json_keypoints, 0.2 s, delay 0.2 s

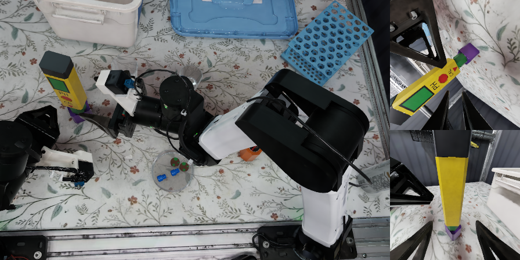R 279 121 104, 30 95 -11, 95 -30 2, 75. L 235 197 120, 83 -15 -54, -37 57 -73, 21. Camera -1 3 694, 34 -12 -93, -4 -99 11
{"right": {"points": [243.3, 7.6, 117.7, 233.5, 135.5, 103.2, 324.4, 107.3, 105.2]}, "left": {"points": [135.3, 214.8, 184.6, 227.4, 208.4, 105.1, 242.6, 184.9, 135.4]}}

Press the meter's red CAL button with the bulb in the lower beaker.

{"right": {"points": [238.5, -5.1, 115.3, 226.7, 121.6, 92.5, 318.5, 94.0, 93.7]}, "left": {"points": [135.5, 214.9, 184.8, 227.6, 208.1, 105.7, 242.5, 185.2, 135.1]}}
